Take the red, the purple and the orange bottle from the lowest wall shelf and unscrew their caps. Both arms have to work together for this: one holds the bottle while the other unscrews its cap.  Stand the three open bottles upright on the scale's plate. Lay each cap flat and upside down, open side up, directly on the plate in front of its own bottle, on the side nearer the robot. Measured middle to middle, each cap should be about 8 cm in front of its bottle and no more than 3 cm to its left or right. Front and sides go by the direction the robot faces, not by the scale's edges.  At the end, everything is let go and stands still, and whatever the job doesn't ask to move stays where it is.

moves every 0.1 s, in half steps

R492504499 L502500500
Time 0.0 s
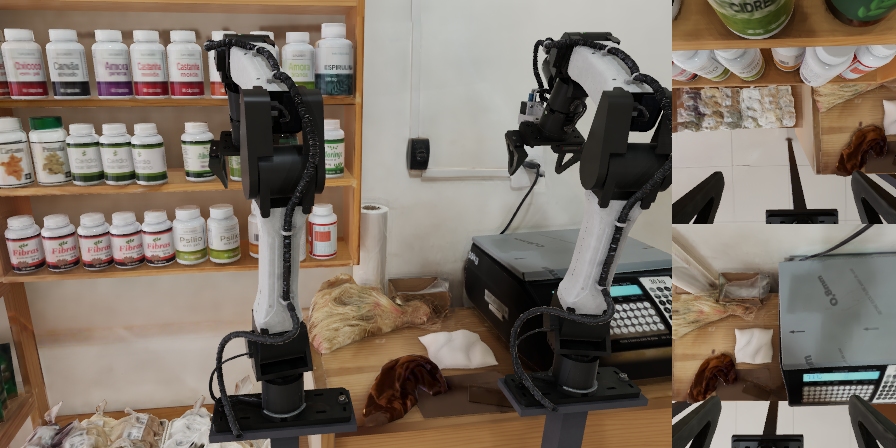C518 R600550483495588547599500511094 L465553467496590544599499510094

R484510497 L504500500
R446530492510500503500 L518496501502504498500
R414544490522500503500 L530494502504508496500
R387548486542502507500 L554488502507512492500
R380538498559506510500 L570484501511516491500
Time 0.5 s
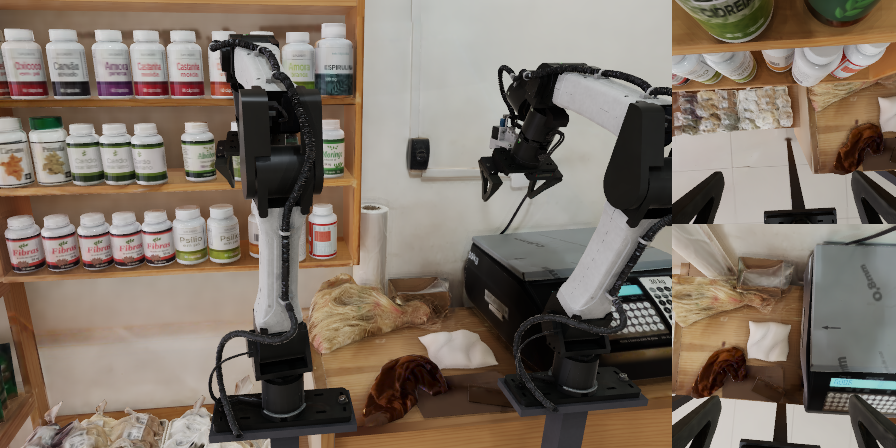C518 R584563477490587549598500521094 L469553468499590544600498505094

R377532512569512517500 L584478496513518487490
R376524528575518521500 L589474488515520483490
R373516538578522525500 L591470484515520481484
R371508540580524529500 L591472482515520479489
R369498539582524534484 L590474480513520479494
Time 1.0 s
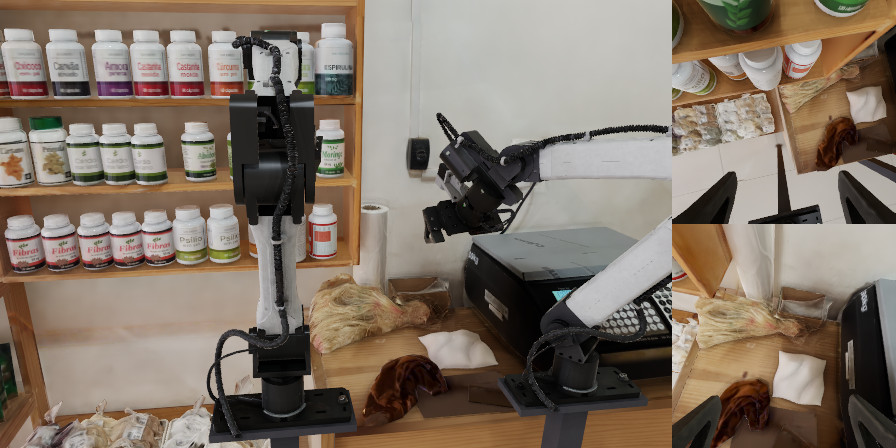C518 R558580473483569571595494529094 L483550467510587548599493493075

R365490539582524538484 L586474478511520479500
R361488535580520539477 L574476479509516481500
R360482529579518543484 L561478480509514481500
R356474527579514547492 L541482483507510484500
R350470522579510547500 L529484486505506486500
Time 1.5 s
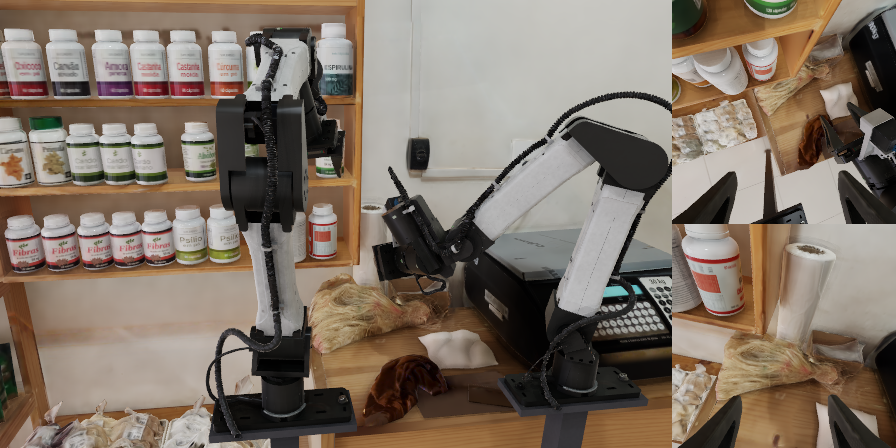C518 R528592476477533592596490527063 L495548464521584550597486482075

R344472524573508543500 L521486491505504490500
R338478525568506539500 L518488493505504492500
R357466539554506538500 L516488493505504492500
R384448550542506537500 L513488493505504492500
R437434548528506534500 L513488493507504492500
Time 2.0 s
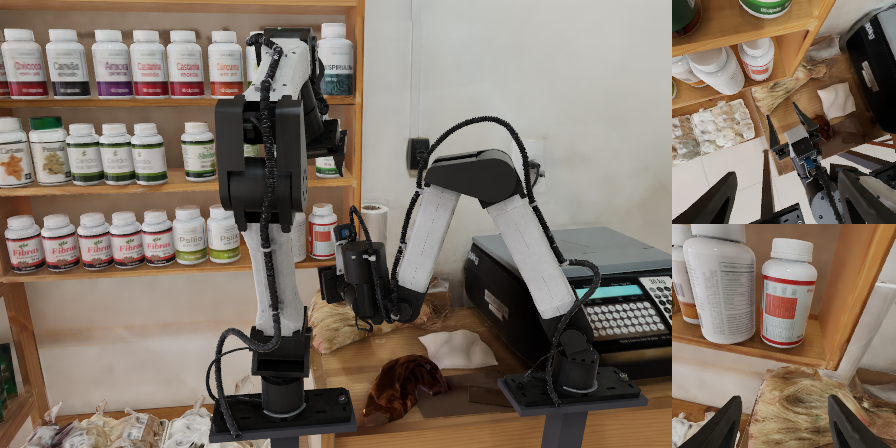C518 R502599482474506596596492526063 L496548463523584550597485482075

R477432541518506525500 L513488493507504492500
R494452530511506517500 L510488495504502494500
R493474518507502511500 L508492497
R489484507506500506500 L504496500
R488486505504500506500 L502496500
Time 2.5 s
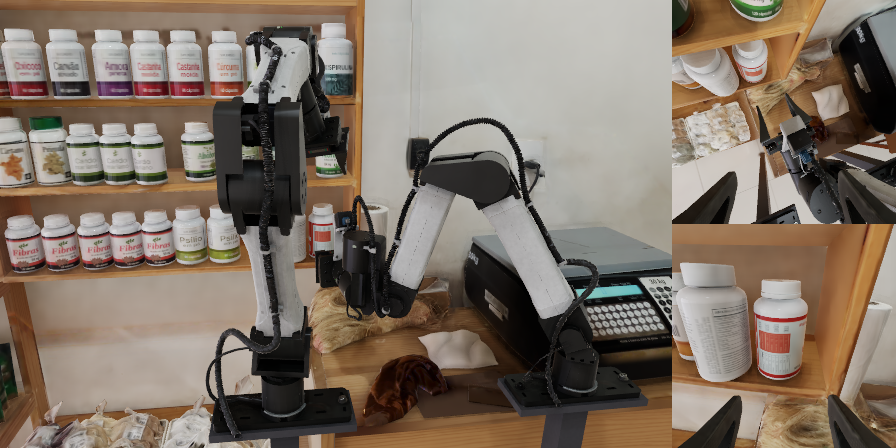C518 R502593487477499597597498523063 L498547463526582551596482480075

R488488503
R488488503
R492492503
R496496502
hold
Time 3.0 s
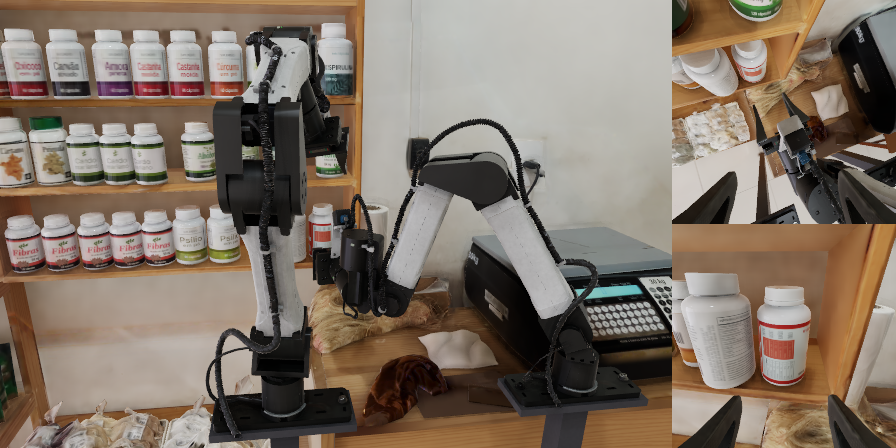C518 R500591487477497597597500523063 L498547462526582551596482480075

hold
hold
hold
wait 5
R498500500
R498502500
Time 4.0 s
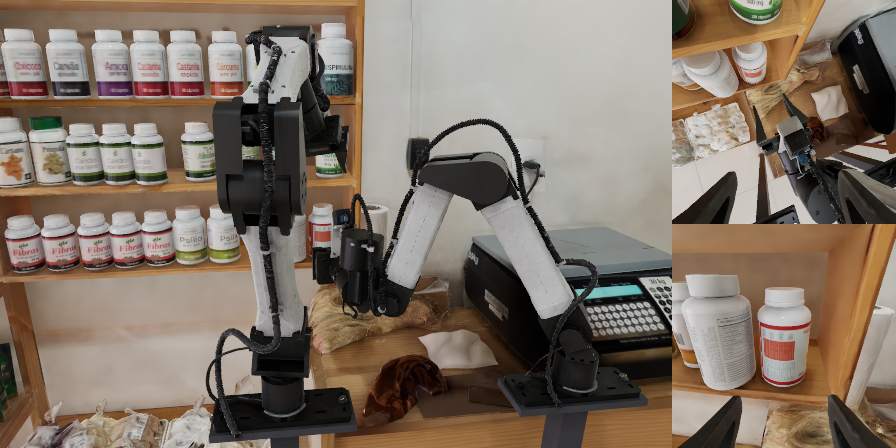C518 R500591487477497597597500523063 L498546463526582551596482480075

R496502506500504498500
R495506510
R490506531500506498500
R491506551500506498500
R491506572500504496500
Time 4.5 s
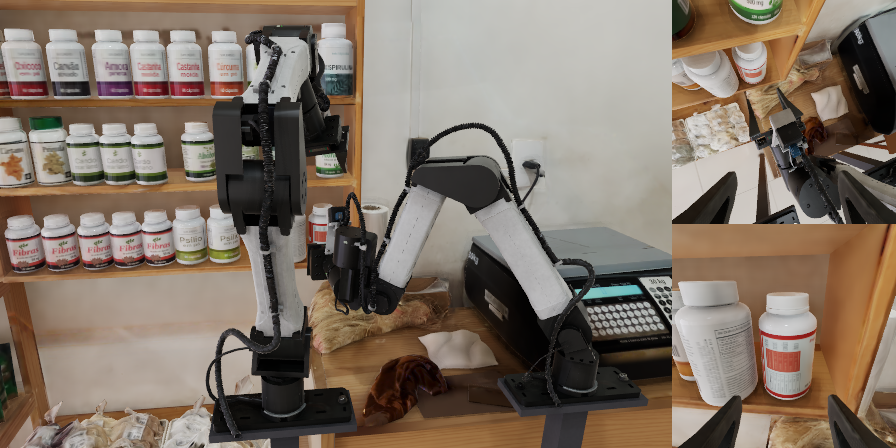C518 R498590492481495598598503519063 L498546463526582552596482480075

R491510582498502494500
R484514567497496490500
R477518551497494490500
R478520525495492490512
R481520511495492490512
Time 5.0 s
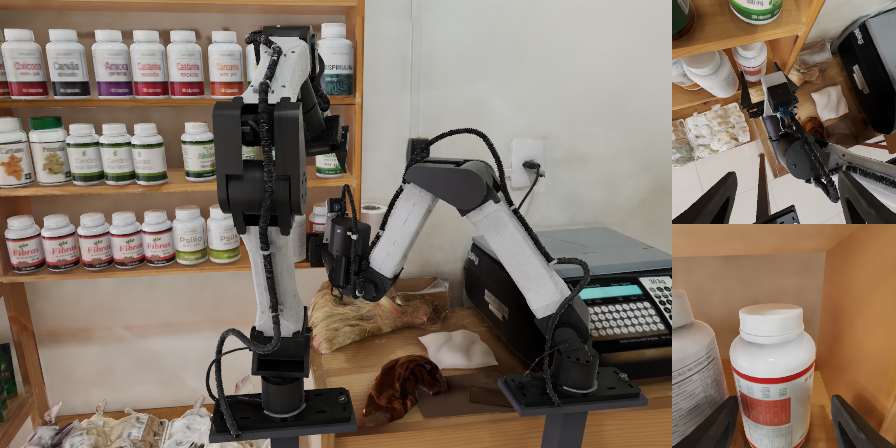C518 R498590505484494599599503516072 L498546463526582552596482480075

R486520501495492492507
R488516501496492494500
R487514507496494494500
R487514515496494494500
R486512523496496496500
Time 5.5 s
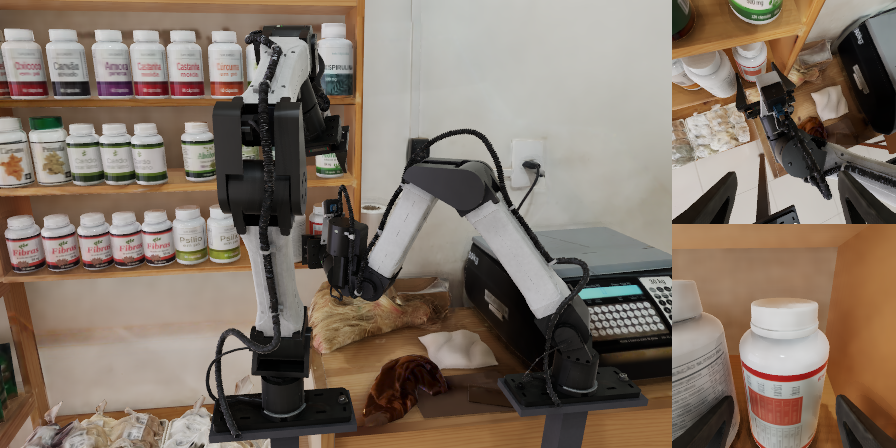C518 R496591506482496598598501518075 L498546463526582552596482480075

R490510531
R492510528
R493512520496496496500
R493512510496496496500
R494512504496496498500
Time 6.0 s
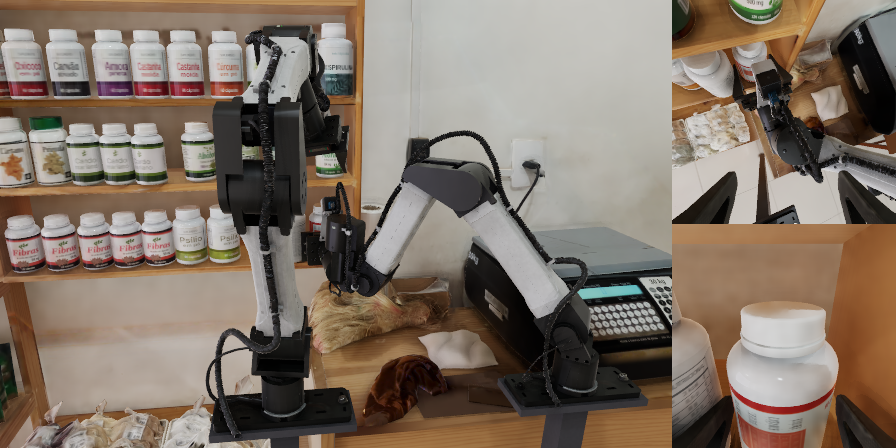C518 R496591510482496598598500518075 L498546463526582552596482480075

R494512502
R494510502
R494510502
R494510502
R494510502
R496508500
